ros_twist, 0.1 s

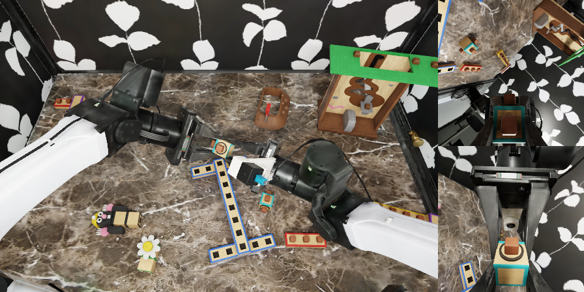R 296 -13 222, 49 87 -7, 69 -34 64, 31. L 305 15 227, 4 -86 -50, 68 -34 64, 31. Camera 1 5 712, 53 1 -85, 0 -100 -1

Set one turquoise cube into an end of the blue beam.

right_twist: {linear: {x: 0.000, y: 0.000, z: 0.000}, angular: {x: 0.01, y: -0.03, z: -0.02}}
right_gripper: {position: 0.000}
left_twist: {linear: {x: 0.000, y: 0.000, z: 0.000}, angular: {x: 0.00, y: 0.00, z: 0.00}}
left_gripper: {position: 0.065}
